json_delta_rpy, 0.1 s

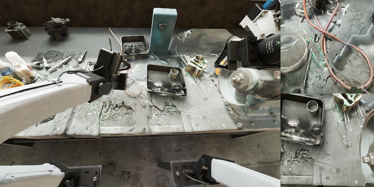R 279 -288 303, 46 1 -89, -1 -100 -1, 92. L 380 75 106, 65 -12 -75, -16 -99 2, 56. Camera 51 4 538, 50 -5 -86, -5 -100 3

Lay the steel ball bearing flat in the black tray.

{"left": {"position": {"x": -6.9, "y": 23.1, "z": -3.0}, "rotation": {"roll": 0.1, "pitch": 0.2, "yaw": 2.6}}}
